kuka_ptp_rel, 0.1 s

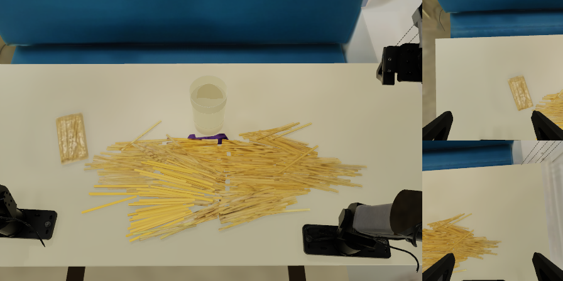R joints -14 75 99 -85 -5 -12, 268 -446 310, 46 -1 -89, -1 -100 1, 92. L joints 13 77 100 -85 8 10, 275 445 311, 47 -1 -88, 2 -100 2, 92. Camera -176 -89 850, 45 2 -89, 5 -100 0

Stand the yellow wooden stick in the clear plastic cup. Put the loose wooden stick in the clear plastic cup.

R: PTP_REL {A1 0.77, A2 -0.24, A3 -1.36, A4 0.42, A5 0.43, A6 2.20}
R: GRIP(52.3)
L: PTP_REL {A1 -2.57, A2 -0.23, A3 -1.38, A4 0.59, A5 -1.19, A6 -1.11}
L: GRIP(52.3)
